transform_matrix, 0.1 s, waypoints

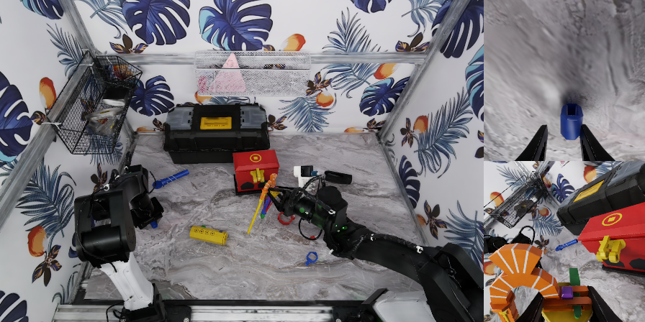R 314 -34 217, 63 76 -16, 52 -57 -63, 41. L 294 378 29, -4 3 -100, 63 -78 -4, 34. Camera -122 54 900, 63 1 -78, 1 -100 0
right matrix: 0.571 0.523 0.633 0.314 -0.313 -0.574 0.757 -0.034 0.759 -0.630 -0.164 0.217; gripper: 0.041
left matrix: 0.779 0.626 -0.035 0.294 0.627 -0.779 0.026 0.378 -0.011 -0.042 -0.999 0.029; gripper: 0.034

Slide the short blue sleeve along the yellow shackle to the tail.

right matrix: 0.570 0.526 0.631 0.314 -0.314 -0.569 0.760 -0.034 0.759 -0.632 -0.159 0.217; gripper: 0.000
left matrix: 0.789 0.615 -0.008 0.300 0.615 -0.789 0.013 0.376 0.002 -0.015 -1.000 0.017; gripper: 0.035
